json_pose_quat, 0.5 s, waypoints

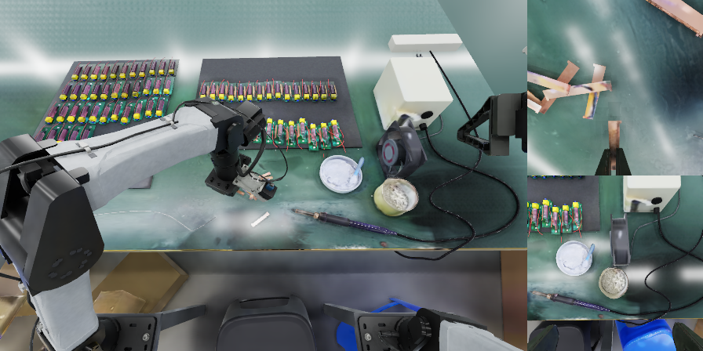R 279 -352 304, 47 0 -89, 0 -100 0, 92. L 320 62 34, -5 3 -100, -90 44 6, 6. Camera 85 -27 573, 44 2 -90, 0 -100 -2
{"right": {"position": [0.279, -0.352, 0.304], "rotation": [0.001, -0.971, 0.003, -0.239], "gripper": 0.092}, "left": {"position": [0.320, 0.062, 0.034], "rotation": [0.011, 0.528, -0.849, -0.027], "gripper": 0.006}}

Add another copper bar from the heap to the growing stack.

{"right": {"position": [0.279, -0.352, 0.305]}, "left": {"position": [0.262, 0.013, 0.067], "rotation": [0.004, 0.812, -0.584, -0.010], "gripper": 0.000}}
